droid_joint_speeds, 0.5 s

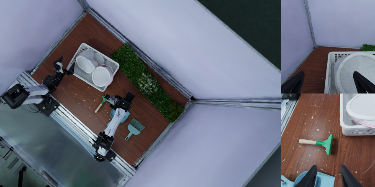R joints 14 122 100 -76 -42 -87, 339 -101 110, -28 62 -73, 96 21 -18, 46. L joints -6 84 10 72 -19 3, 350 328 152, 97 24 -4, 24 -97 -6, 93. Camera 482 -261 1391, 3 3 -100, 66 -75 0

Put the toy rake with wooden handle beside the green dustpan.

[0.00, -0.01, -0.02, 0.02, 0.00, 0.02, 0.50, 0.00, 0.00, 0.00, 0.00, 0.00, 0.00, 0.00]
